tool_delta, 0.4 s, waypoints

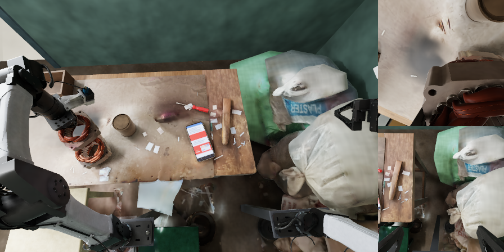R 416 406 189, -5 88 48, 100 2 7, 95. L -400 570 231, -11 99 4, 64 10 -76, 31. Camera 727, 0 94 35, 100 0 0

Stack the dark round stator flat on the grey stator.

R500500500 L485537503485505505469
